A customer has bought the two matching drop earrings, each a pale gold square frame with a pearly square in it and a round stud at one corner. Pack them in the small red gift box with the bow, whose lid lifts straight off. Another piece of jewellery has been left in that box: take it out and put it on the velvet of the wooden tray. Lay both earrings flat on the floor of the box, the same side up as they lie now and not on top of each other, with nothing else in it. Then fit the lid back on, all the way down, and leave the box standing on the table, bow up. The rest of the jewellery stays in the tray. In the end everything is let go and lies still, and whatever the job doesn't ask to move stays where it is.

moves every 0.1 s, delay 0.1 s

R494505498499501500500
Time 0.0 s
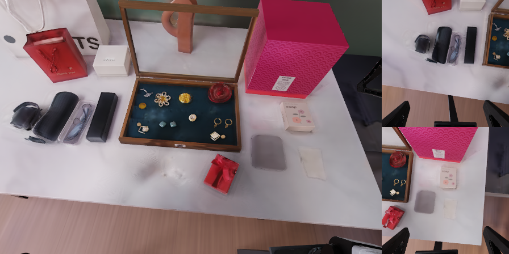C559 R587563311499588547600500501095 L407565304496589545600501506095

R488510497497503501500
R479520494495505501500
R473523493495508501500
R474522492496510501500
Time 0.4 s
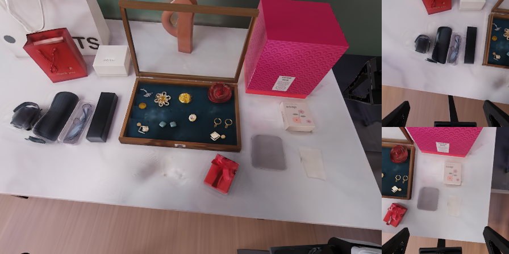C559 R580570309498591541600502501095 L407565304496589545600501506095

R475521494497512501500
R475522495497514501500
R474524495496514501500
R474524495496514501500
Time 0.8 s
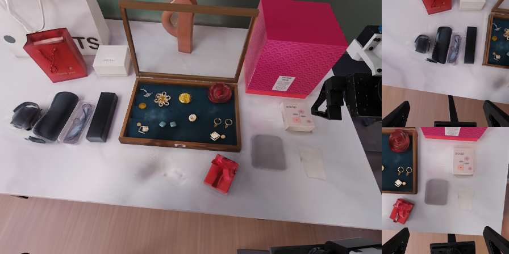C559 R569579306499594533600503495095 L407565304496589545600501506095

R474525496496515501500
R474526496496514501500
R473528497495514501500
R472529496494514501500
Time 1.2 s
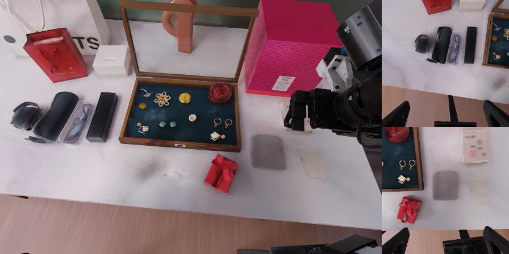C559 R560587303501596527599503486095 L407565304496589545600501506095

R472528496494514501500
R471529496494514501500
R471529495494514501500
R471529495495513501500
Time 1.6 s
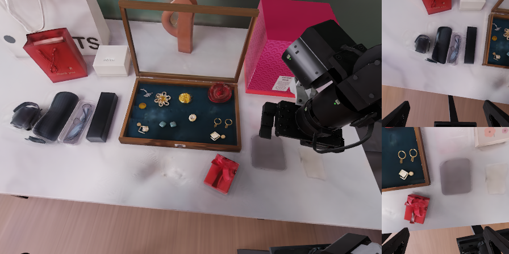C559 R550596301501598518597503476095 L407565304496589545600501506095

R470529494494513501500
R469530493494513501500
R469529493493512502500
R470530491493512502500
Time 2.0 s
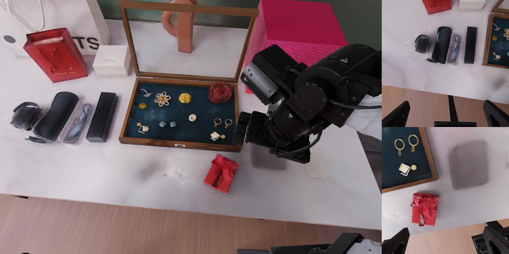C559 R541604300502599512595502468095 L407565304496589545600501506095

R472527492493511502500
R475524492494510501500
R479520493495508501500
R485515493496507501500
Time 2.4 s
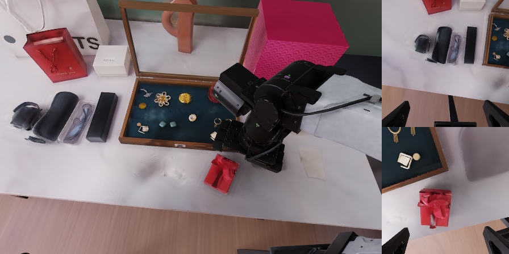C559 R531613298501600505591501459095 L407565304496589545600501506095

R489512494496506500500
R491512493496505499500
R492512493496503499500
R492510494496503499500
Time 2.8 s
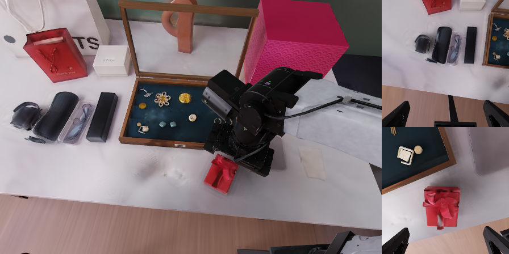C559 R527616297500600503589502455095 L407565304496589545600501506095

R494509494497502499500
R494509494497502499500
R494509494497502499500
R496508494497502498500
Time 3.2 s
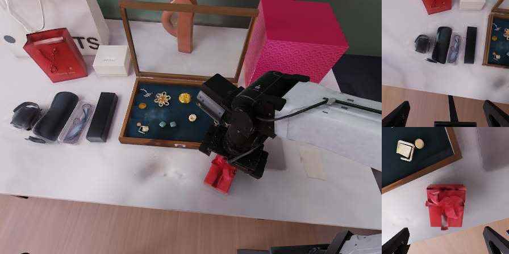C559 R525618297498600502588502453095 L407565304496589545600501506095

R498507495497501498500
R500505495497501498500
R501503495
R501503495498500498500
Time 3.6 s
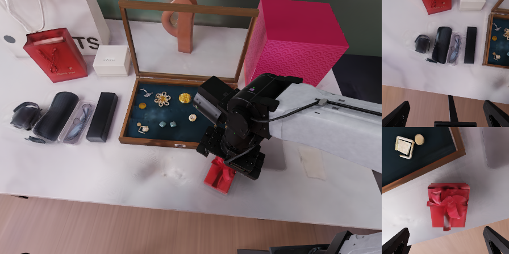C559 R524619296498600501588502452095 L407565304496589545600501506095

R501503496
R501502496
R501501498
hold
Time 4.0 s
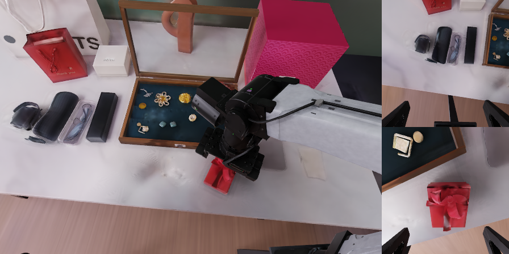C559 R524619296499600500588501452095 L407565304496589545600501506095

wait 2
R502510497
R503521496
R503533496
R502538498
R498531503
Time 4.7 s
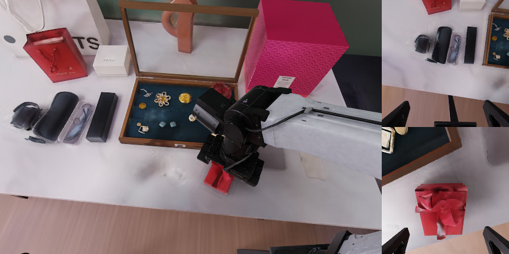C559 R526626293501600498588498452095 L407565304496589545600501506095

R495522505503500502500
R494511506503500503500
R496506505503500502500
R499504503
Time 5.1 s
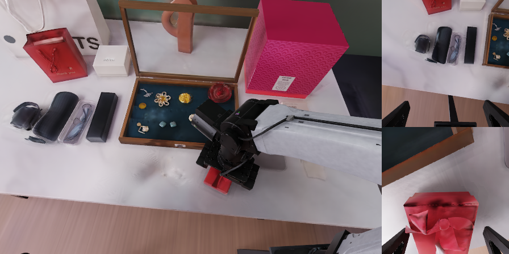C559 R525632294500600499588499452095 L407565304496589545600501506095

R500504501
R501504500 L507503499499501500460
R501503500 L514507499498502500460
R501502500 L526513498497503500480
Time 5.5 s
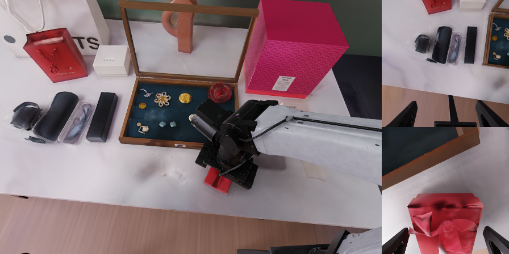C559 R525633294500600499588500452095 L408566304496590543600502505056

L534516496497504501500
L537515495497503501500
R501501501500500500465 L536514496498502502500
R501500501500500500465 L534515497498500502500
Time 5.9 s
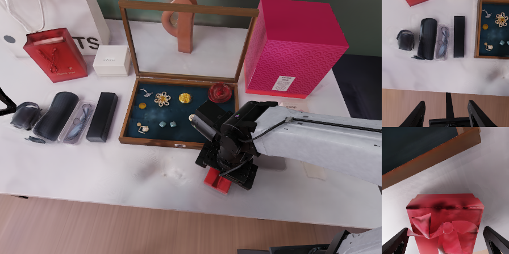C559 R525633294500600499588500452078 L422572303500592538600502495056

R501500501500500500482 L534517497498500502500
R501500500500500500493 L523511498499498501500
R501500500500500500493 L523510498499498501500
R501500500500500500493 L527512498498499501500
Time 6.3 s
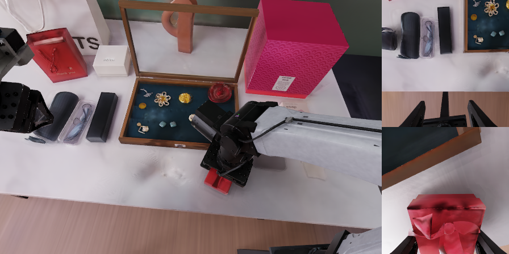C559 R525633294500600499588500452067 L433577302501594535600503491056

L534518497496501501500
L526516498496500501500
R501496500 L525518500496499502500
R501493501 L528518500496500502500
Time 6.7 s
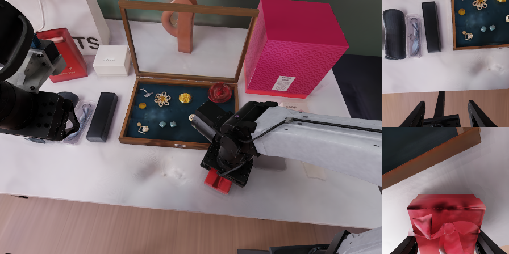C559 R525633294500600499588500452067 L443582301502595532599503487056

R501490501 L534521499496501502500
R501489500 L526517499496501502500
R500484500 L525517499497500502500
R500480501 L528517499497500502500
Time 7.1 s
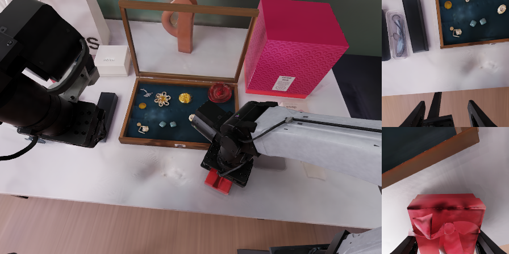C559 R525633294500600499588499452067 L454587300502596527598503482056

R499475502 L534521498496502502500
R498477502 L527518498496501502500
R499472502 L526517499496501502500
R500467502 L529516499496501502500
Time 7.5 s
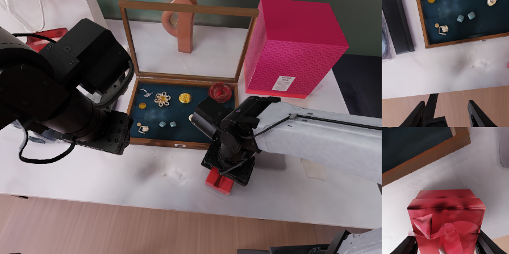C559 R525629294501600498588498452067 L464593299502597523597504477056

R501462502 L536518499496502502500
R501467502 L530512500497502501500
R515476500 L530511500498502500500
R528485498 L532511500497502500500
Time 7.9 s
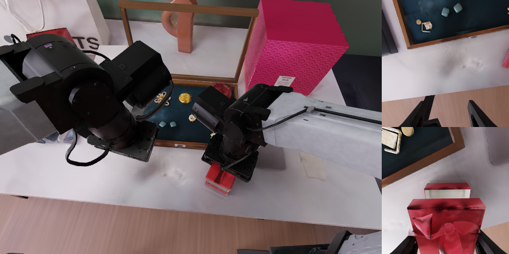C559 R525622294500600499588500452067 L474599298500598519596505473056

R539488498 L539515499496503500500
R531491496 L532514497496502500500
R531493497501497500490 L531514496495502500500
R534495497501496500490 L532513496495502500500
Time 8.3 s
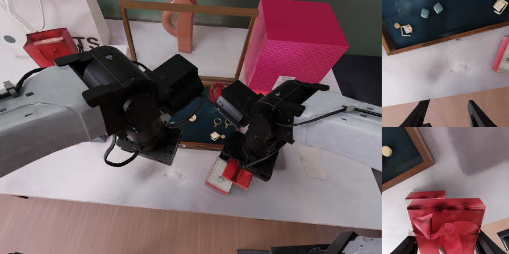C559 R536621294500600499587499450067 L485604297500599515595505469056

R541496497501496501490 L539515497495504500500
R531494500501497501490 L530514495495503501500
R530494499501496501490 L530515494495503501500
R532496499501495501490 L531515495494503501500
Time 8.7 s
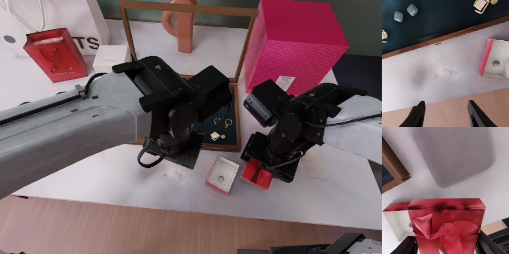C559 R548621294500600499586499450067 L496609297501599512593503464056

R540497496501496501490 L537517495494504502500
R531495498501496501490 L528516492494503503500
R529495498501495501490 L526517490493503503500
R532497498501494501490 L526517491493503503500
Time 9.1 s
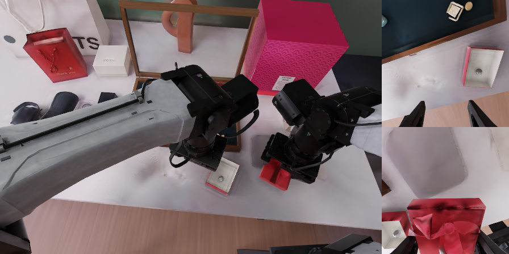C559 R559621294500600499586499449067 L508613297502600509591502460056

R539498496501495501490 L534519492492504503500
R530496497501495501490 L525517491493504504500
R529497498501494501490 L518516489493503505500
R532500498501494501490 L513514489493503505500
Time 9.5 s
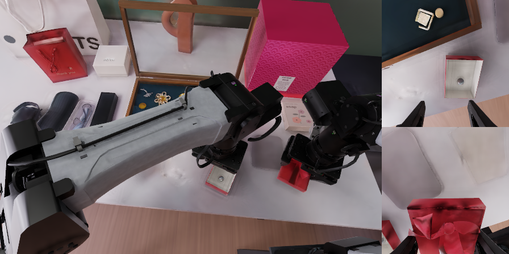C559 R571621293501600499586499449067 L519618297503600505590500456056

R540502497501495501490 L517513491493503504500
R527500499502494501490 L510512491494502504500
R524505502503493501490 L500510489494502505500
R522510503503493501490 L493506490495501506500
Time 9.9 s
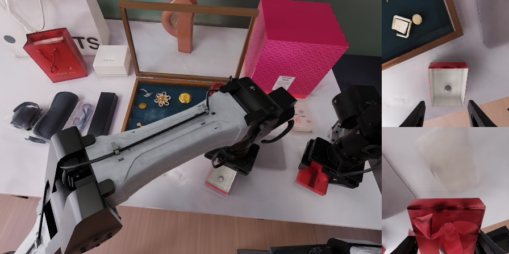C559 R582623291501600497586498449067 L525621296503600503589499454056

R525514503503495501490 L493503493496500505500
R519511504503495501490 L495504494497500504500
R510513506503494501490 L494506494497500504500
R505513507504495501490 L495506494497500504500
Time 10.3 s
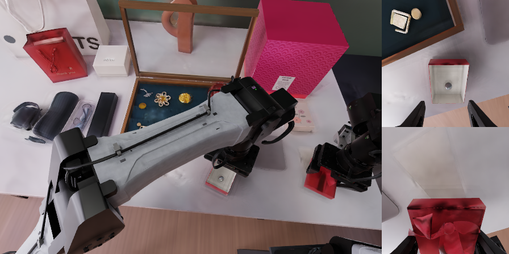C559 R589628290500600497587498450067 L524621296501600502589500454056

R502514506503496501490 L497505495498500503500
R502512507503498501490 L499502497
R502509507503498501490
R501507507503499500490 L501497501
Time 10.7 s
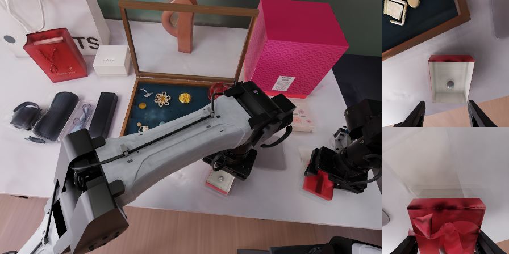C559 R590632290500600497588498452067 L523622294498600499588501453056

R501506506503499501490 L501498501
R500507506503499501490
R500508505
R499506505
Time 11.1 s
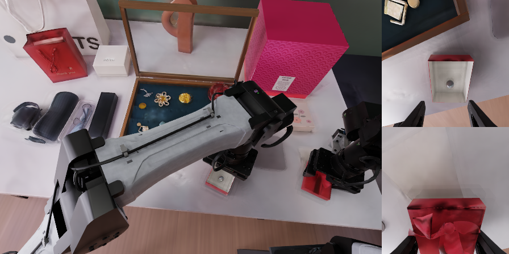C559 R590635290500600497588498452067 L523622294498600499589501454056

R500502505
R500501505
R499500505
R499500504
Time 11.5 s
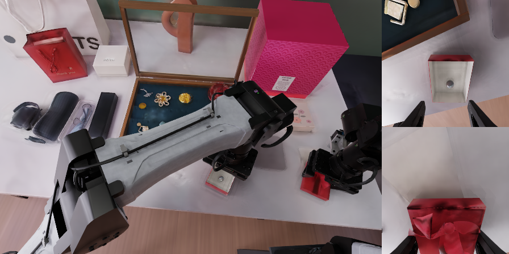C559 R590636291500600498588499452067 L523622294498600499589501454056

R499500504
R499500504
R499500503
hold
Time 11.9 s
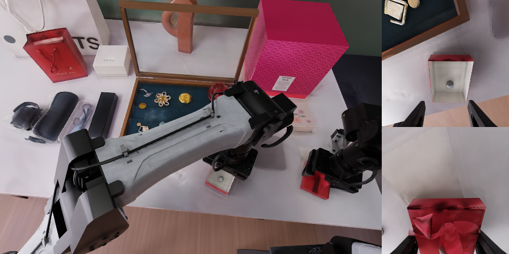C559 R590636291500600499588499453067 L523622294498600499589501454056

hold
hold
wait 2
L500507495500501500474
L500514490500501500474
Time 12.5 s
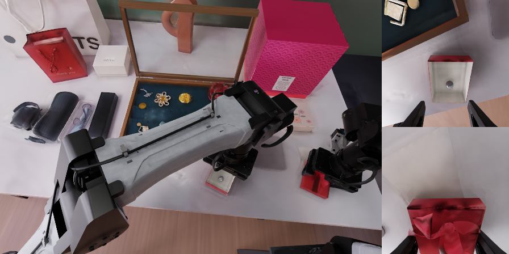C559 R590636292500600500588500453067 L524622294499600500589501454044

L500520489500501500486
L503515492
L506506498502500495500
L506498502503500495500
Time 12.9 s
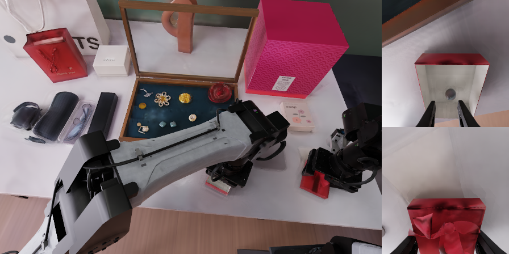C559 R590636292500600500588500453067 L522632291495600497588504453030

L505496502502500495500
L504497502502500496500
L501499500501500497500
L501500500
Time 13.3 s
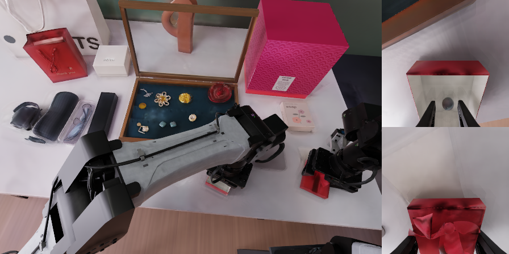C559 R590636292500600500588500453067 L523635291497600499588502453030

L501500500
L501499500
L501498500
hold
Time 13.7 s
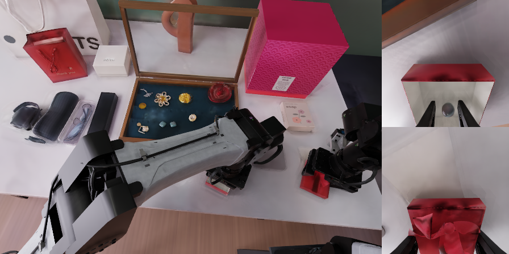C559 R590636292500600500588500453067 L523636291497600499588502453030

L500498500
L500498499
L500498499
L500498499
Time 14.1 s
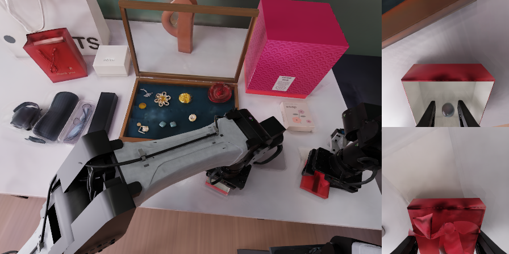C559 R590636292500600500588500453067 L523636291498600499588502453030

hold
hold
hold
hold
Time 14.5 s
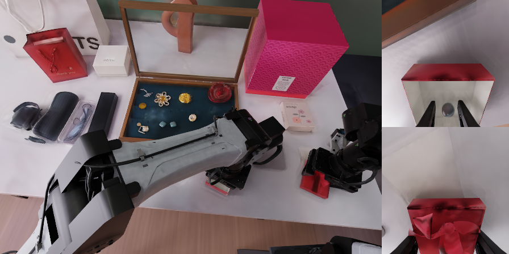C559 R590636292500600500588500453067 L523636291498600499588501453030

hold
hold
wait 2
L500498500500500500480
L500498500500500500480
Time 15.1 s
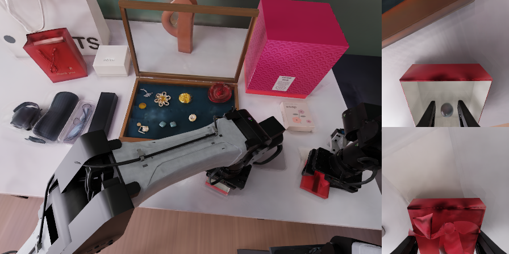C559 R590636292500600500588500453067 L524636291499600499588500453020

L499498500501500500490
hold
hold
hold
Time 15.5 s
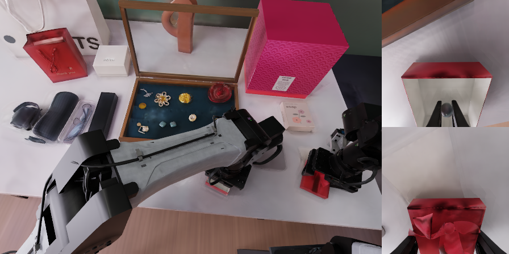C559 R590636292500600500588500453067 L524635291499600499588500453014

R500500500500500500518 L500501501500500501506
R500500500500500500518
R500500500500500500513
hold
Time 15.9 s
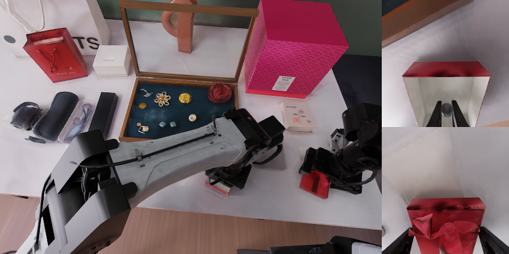C559 R590636292500600500588500453084 L523635291499600499588500453014

hold
L500502501
L500494500
L499486500
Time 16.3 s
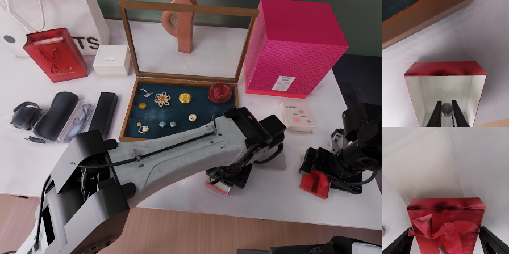C559 R590636292500600500588500453084 L524634291500600500588500453014

R500495501 L499476500
R500491502 L497471499
R500477502 L489472503499495502500
R499466500 L483475507498491503500
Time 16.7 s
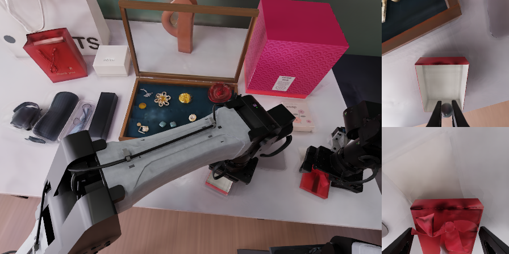C559 R591633293500600500588500453084 L526624292502600501588499453014

R488463502500494500500 L472487515498484503500
R476465504499488500500 L466491526499479502500
R477479499497489500500 L472495522500483501500
R472488501496488500460 L475496521500483500500
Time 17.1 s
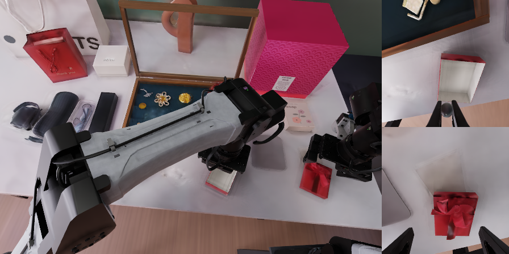C559 R586623297500600503592501461084 L517622298498600499595501468014

R468494504497486500460 L479496519500483499500
R467495508498486500474 L481497516500484499500
R468496511499484500494 L479497521501481499500
R468497511499483499500 L475497525501477498500
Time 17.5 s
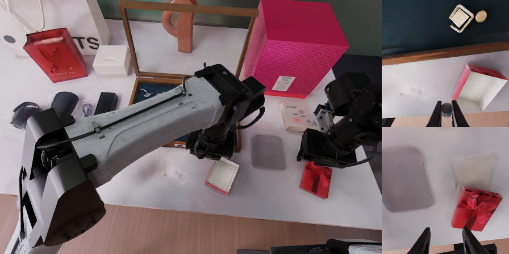C559 R578621300499600501597501475041 L512622303497600498598502481014

R463498514499479499500 L472496528501475498500
R460499515499477499500 L470496530501474498500
R473500511499484499500 L480496521501481498500
R473500511499484499500 L480496519501481499500
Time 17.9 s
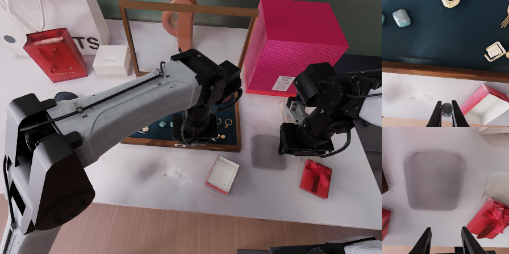C559 R564621305499600500600501499039 L502622313498600499600502508014

R470500512500482499500 L478497520501480499500
R473499510500484499500 L482497516501484499500
R471500511500482499500 L478497520501482499500
R469500513500481499500 L475497523501480499500
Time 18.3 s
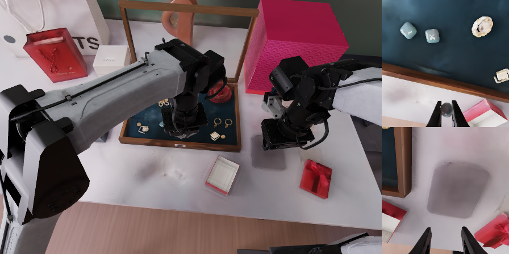C559 R556620309499600500599501514039 L497622319498600498597502524014

R473500511500483499500 L480497519501483499500
R470501511500481499500 L478497522501481499500
R469501512499480499500 L478497524501480499500
R473500510499483499500 L482499519500484499500
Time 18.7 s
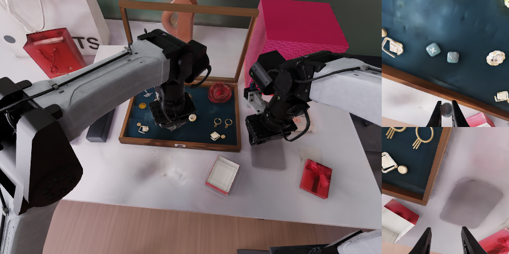C559 R547620314499600500595501530039 L491621325499600499592501540014

R471502510499482499500 L478504520499482500500
R469503509499480499500 L475510520497480501500
R474502508499483499500 L480512515497483501500
R474504507499483499500 L480515516496483502500
